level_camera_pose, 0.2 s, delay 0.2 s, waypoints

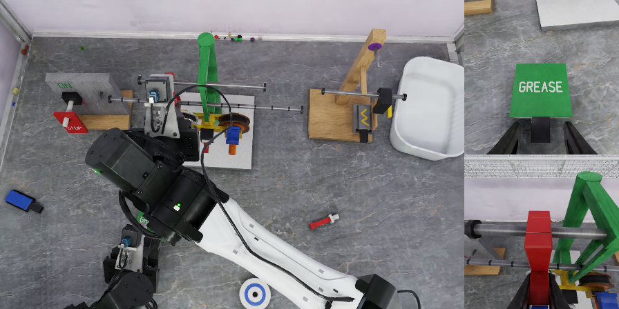R -102 551 272, 1 41 91, 100 1 -1, 14. L -181 778 74, 15 63 76, 98 -1 -19, 44. Camera 817, 0 94 33, 100 0 0
R474638318501541591600501499014 L455694269515563576598499481044

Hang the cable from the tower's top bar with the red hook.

R474638318501541591600500499000 L455695269515563576598500481044
